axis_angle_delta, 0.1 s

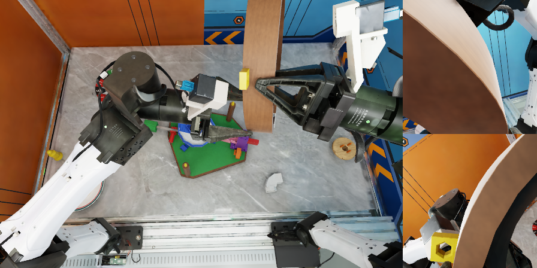R 207 -71 567, 36 93 -4, 78 -33 -54, 18. L 204 -61 476, -17 -99 1, -97 16 -20, 56. Camera 33 21 837, 36 -1 -93, -3 -100 0

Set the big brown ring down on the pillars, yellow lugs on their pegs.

right rotation: -0.93 -0.34 -0.14 0.1; gripper: 0.0
left position: 0.1 0.6 0.0; rotation: 0.39 0.92 0.02 0.3
